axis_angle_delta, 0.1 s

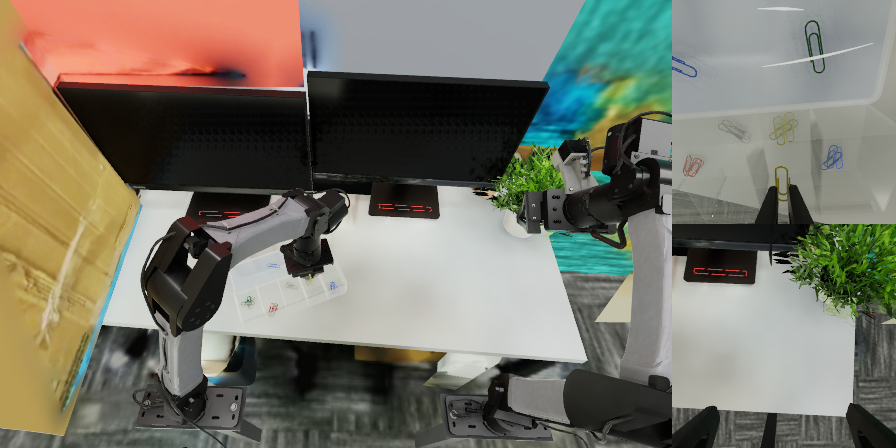R 284 -353 321, 47 0 -88, 1 -100 1, 92. L 282 86 70, -3 1 -100, 30 -95 -2, 9. Camera -100 22 838, 57 1 -82, 3 -100 1

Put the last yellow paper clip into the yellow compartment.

right position: 0.0 0.0 0.0
left position: 0.3 -0.1 1.1; rotation: -0.42 -0.40 0.81 0.8; gripper: 0.5
